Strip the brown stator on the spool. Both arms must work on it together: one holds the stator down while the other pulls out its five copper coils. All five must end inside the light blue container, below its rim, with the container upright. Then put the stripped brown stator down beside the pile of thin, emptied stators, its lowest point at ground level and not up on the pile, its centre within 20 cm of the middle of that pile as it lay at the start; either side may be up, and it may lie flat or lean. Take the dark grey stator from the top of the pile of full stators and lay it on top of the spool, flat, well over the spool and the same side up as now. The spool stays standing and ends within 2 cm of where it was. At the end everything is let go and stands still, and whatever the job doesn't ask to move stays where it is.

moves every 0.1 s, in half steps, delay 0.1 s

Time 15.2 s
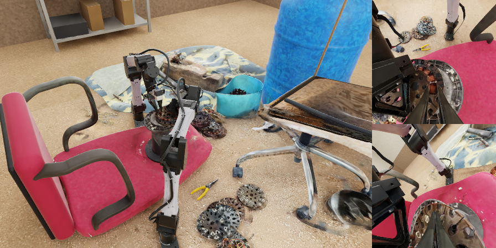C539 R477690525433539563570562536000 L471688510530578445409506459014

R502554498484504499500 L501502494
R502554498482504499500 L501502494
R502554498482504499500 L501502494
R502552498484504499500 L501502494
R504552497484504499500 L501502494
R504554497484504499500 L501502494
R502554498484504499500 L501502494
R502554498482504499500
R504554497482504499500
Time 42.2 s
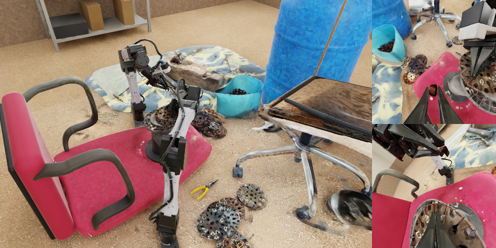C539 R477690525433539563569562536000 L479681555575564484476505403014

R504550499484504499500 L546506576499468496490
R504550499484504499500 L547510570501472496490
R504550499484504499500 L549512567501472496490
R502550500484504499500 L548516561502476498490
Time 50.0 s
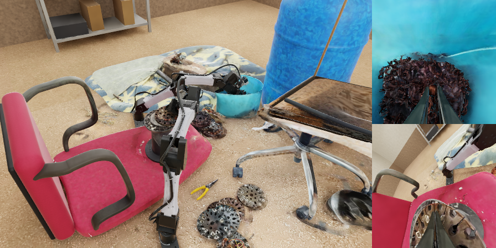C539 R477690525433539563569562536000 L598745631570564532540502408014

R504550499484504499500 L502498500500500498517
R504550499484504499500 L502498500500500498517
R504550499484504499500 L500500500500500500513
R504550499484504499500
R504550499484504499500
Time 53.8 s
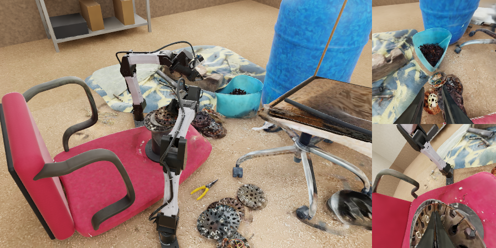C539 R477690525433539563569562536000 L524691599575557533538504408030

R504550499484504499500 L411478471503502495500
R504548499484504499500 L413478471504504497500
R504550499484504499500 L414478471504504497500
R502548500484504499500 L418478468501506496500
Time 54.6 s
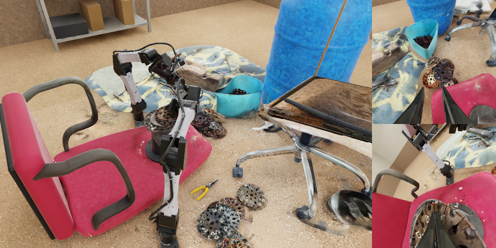C539 R477690525433539563569562536000 L497689583576561523522509403030

R504550499484504499500 L429458462496516486500
R504550499484504499500 L432462464496516488500
R504548499484504499500 L437464459494518489500
R504550499484504499500 L442466454492520487500
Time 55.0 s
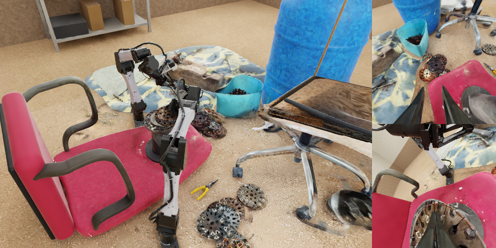C539 R477690525433539563569562536000 L485687573579561511507510401030

R504550499484504499500 L446470454492522489500
R504550499484504499500 L452474449495524491500
R504550499484504499500 L455476444497526492500
R504550499484504499500 L459480446497524492500
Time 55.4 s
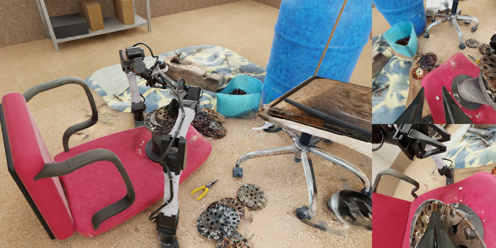C539 R477690525433539563569562536000 L475684563580560496489508401030

R504550499484504499500 L464482441499524492500
R504550499484504499500 L468484438499524492500
R504550499484504499500 L472484436499524492500
R504548499484504499500 L479486428499522494500
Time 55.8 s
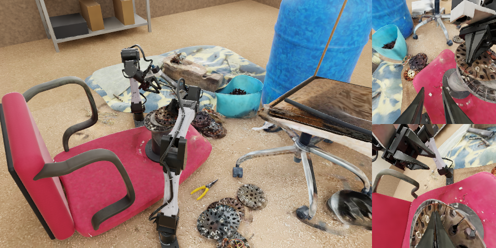C539 R477690525433539563569562536000 L468684551578560484474508404030

R504550499484504499500 L484488426501520494500
R504550499484504499500 L488492423501520496500
R504550499484504499500 L494498422503518495500
R504550499484504499500 L502498421503514495500
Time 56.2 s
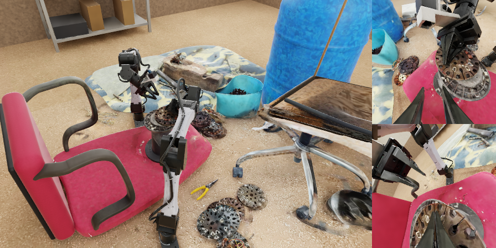C539 R477690525433539563569562536000 L466685537577559476465507406030

R504550499484504499500 L506500422506512497500
R504550499484504499500 L514502423506508497500
R504550499484504499500 L523502426504504497500
R504550499484504499500 L529502429
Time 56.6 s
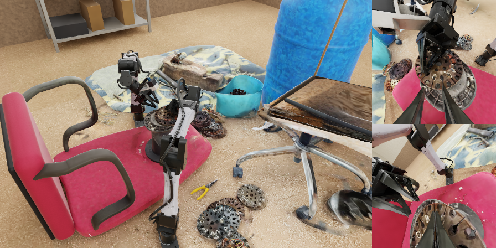C539 R477690525433539563569562536000 L468687522576560474461509408030

R504550499484504499500 L522498456
R504550499484504499500 L521496464502500498500
R504548499484504499500 L523490466
R504550499484504499500 L527492463499498496500
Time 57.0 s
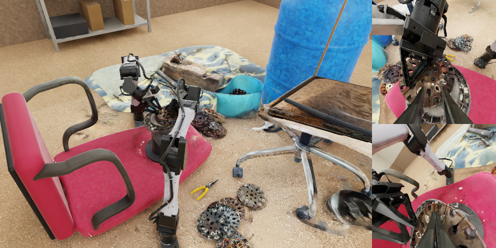C539 R477690525433539563569562536000 L472689513575561475462510408030

R504548499484504499500 L523498466
R504550499484504499500 L518496473501498496500
R504548499484504499500 L513490480
R504548499484504499500 L512488486
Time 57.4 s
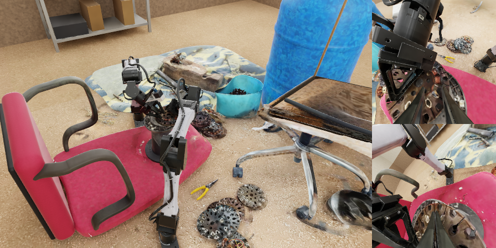C539 R477690525433539563569562536000 L475691507576561476463510408030

R504548499484504499500 L513490490
R504550499484504499500 L513490490
R504550499484504499500 L512490488501498496500
R504550499484504499500 L512490486
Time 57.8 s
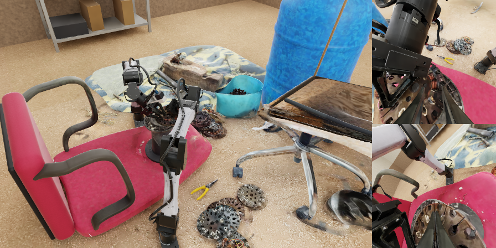C539 R477690525433539563569562536000 L477691504576561477464510407030

R504550499484504499500 L509492493
R504550499484504499500 L506492501
R504548499484504499500 L503490506
R504548499484504499500 L503488506
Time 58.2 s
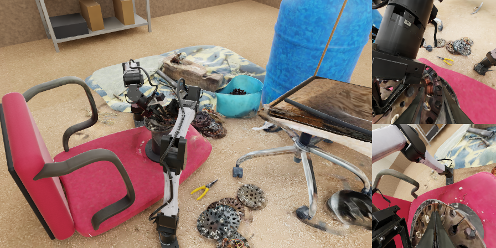C539 R477690525433539563569562536000 L478691502576561477464510407030

R504548499484504499500 L503488506
R504548499484504499500 L503488506
R504550499484504499500 L503490506
R504548499486504498500 L503490506
R504550499484504499500 L503490506
R504550499484504499500 L503492506
R504550499484504499500 L503492506
R504548499484504499500 L503492506
R504550499484504499500 L503492506
R504548499486504498500 L503492506
R504550499484504499500 L503492506
R504550499484504499500 L503492506
R504550499484504499500 L503492506
R504548499484504499500 L503492506
R504550499484504499500 L503494506
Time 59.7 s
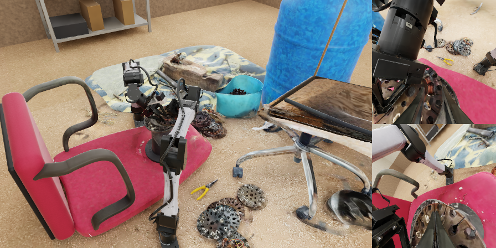C539 R477690525433539563569562536000 L478691502576560477464510407030

R504550499484504499500 L503494504
R504550499484504499500 L503496504
R504550499484504499500 L500496502
R504550499484504499500 L500496502
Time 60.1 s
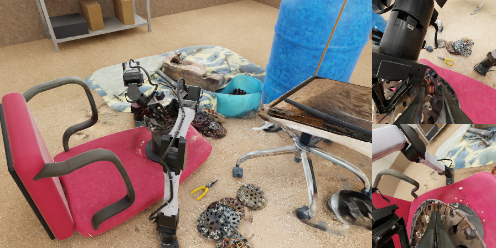C539 R477690525433539563569562536000 L478690503577560477464511407030

R504550499484504499500 L500496502
R504548499484504499500
R504550499484504499500
R504550499484504499500
R504548499484504499500 L500504502
R504548499484504499500 L501510504500498500500
R504550499484504499500 L501514504
R504548499486504498500 L501520504500496500500
R504550499484504499500 L501520506
R504550499484504499500 L501518506
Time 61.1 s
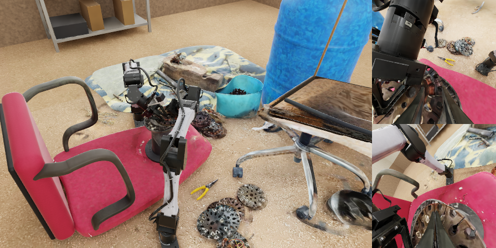C539 R477690525433539563569562536000 L478692503577560479465513407030

R504550499484504499500 L499516508
R504550499484504499500 L498510510
R504550499484504499500 L496512513
R504548499484504499500 L496516513
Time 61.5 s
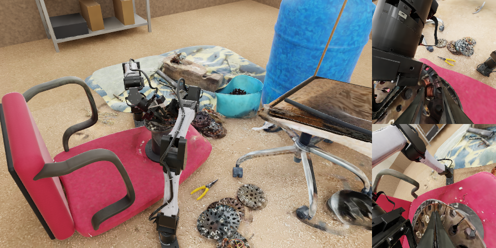C539 R477690525433539563569562536000 L479694502578559479465512407030

R504548499484504499500 L496520513
R504548499484504499500 L496526511
R504548499486504498500 L496530511
R502548500486504498500 L500500500500500500500
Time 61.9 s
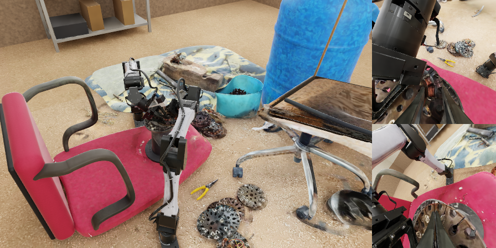C539 R477690525433539563569562536000 L479694503579557478466510406030

R504550499484504499500
R504550499484504499500
R504548499484504499500 L500504498
R504548499484504499500 L500506498500500500470
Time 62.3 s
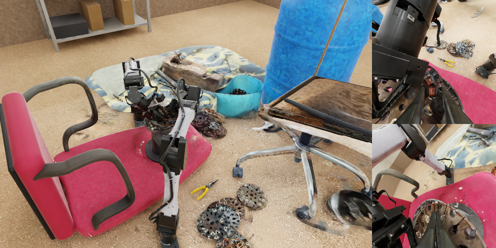C539 R477690525433539563569562536000 L479693503579557478466510406030

R504548499486504498500 L500504498500500500470
R504548501486504498500 L500506498500500500486
R504550499484504499500 L500504498500500500486
R504550499484504499500 L500506498500500500486
R504548499484504499500 L500498498
R504548499484504499500 L499490496
R504548501486504498500 L499476494
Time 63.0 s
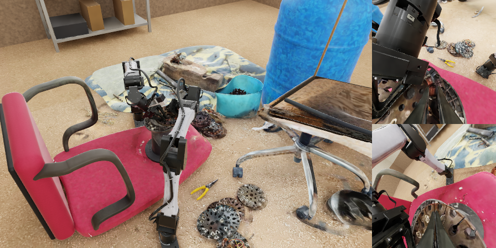C539 R477690525433539563569562536000 L479693503579557478466511406014

R504548501486504498500 L499462494
R504550499484504499500 L499466494494500499490
R504550499484504499500 L499480496
R504548499484504499500
